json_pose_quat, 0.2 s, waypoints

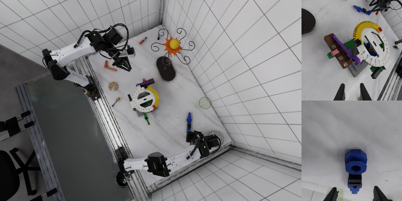R 519 -333 58, 20 32 -93, -85 53 0, 50. L 323 210 241, 31 -73 -61, -58 -65 48, 21. Camera 297 -149 976, 8 16 -98, 89 -45 0
{"right": {"position": [0.519, -0.333, 0.058], "rotation": [0.167, -0.478, 0.857, 0.092], "gripper": 0.050}, "left": {"position": [0.323, 0.210, 0.241], "rotation": [0.349, 0.867, -0.227, 0.273], "gripper": 0.021}}

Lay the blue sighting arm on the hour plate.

{"right": {"position": [0.524, -0.327, 0.037], "rotation": [0.165, -0.477, 0.859, 0.088]}, "left": {"rotation": [0.350, 0.867, -0.228, 0.271], "gripper": 0.020}}
